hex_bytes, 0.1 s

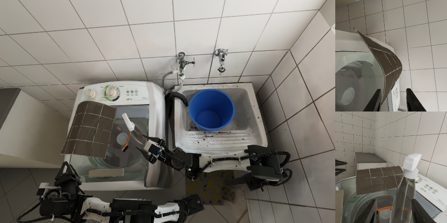R -172 639 183, -87 -14 48, 50 -13 86, 50. L -520 698 100, -44 13 89, 10 -98 19, 35. Camera 1217, -9 89 45, 100 10 0

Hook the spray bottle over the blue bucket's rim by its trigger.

8077E17F37A08007F77798008008008008008009DB
